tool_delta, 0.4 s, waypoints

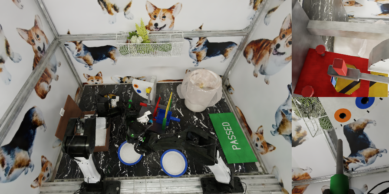R -92 630 465, -14 -9 99, -29 96 5, 18. L -100 756 542, 82 25 51, 21 -97 13, 43. Camera 894, -1 77 63, 100 1 0

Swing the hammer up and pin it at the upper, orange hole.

R501505500499500498482 L497497525492499501501
